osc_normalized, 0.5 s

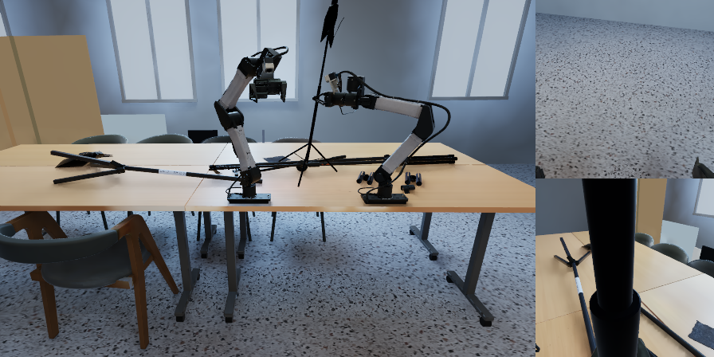R 166 -1 450, 47 88 1, 88 -47 1, 15. L -203 202 482, -89 -16 -43, -18 98 0, 91. Camera -1335 174 594, 94 3 -34, 3 -100 -1

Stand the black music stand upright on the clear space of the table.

[0.011, 0.017, -0.151, -0.002, 0.004, -0.005, 1.00, 0.000, 0.000, 0.000, 0.000, 0.000, 0.000, -1.00]
